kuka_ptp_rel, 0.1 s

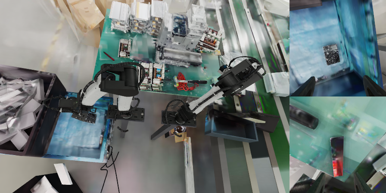R joints -55 108 78 -60 -10 -87, 219 -423 65, 14 9 -99, 53 -85 -1, 46. L joints 99 88 30 -20 15 21, 7 399 -22, 23 24 -94, 95 -26 16, 80. Camera -263 169 875, 40 -12 -91, 6 -99 16

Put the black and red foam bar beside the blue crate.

R: PTP_REL {A1 0.15, A2 0.79, A3 -2.11, A4 2.62, A5 0.11, A6 -0.58}
R: GRIP(46.1)
L: GRIP(80.3)
